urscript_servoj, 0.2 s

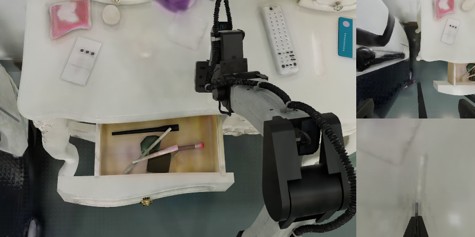R joints 8 104 55 -8 5 6, 419 -185 35, 55 -1 -84, 0 -100 1, 2. L joints 12 76 97 -84 5 11, 270 272 312, 46 1 -89, 0 -100 -1, 94. Camera -4 4 895, 34 -12 -93, -3 -99 11
servoj([0.1389, 1.8189, 0.9653, -0.1473, 0.0822, 0.1093]) # right
rq_move(248) # right
servoj([0.2056, 1.3283, 1.6994, -1.4725, 0.0867, 0.1903]) # left
rq_move(0) # left

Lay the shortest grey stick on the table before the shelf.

servoj([0.1346, 1.8288, 0.9628, -0.1324, 0.0706, 0.1158]) # right
rq_move(255) # right
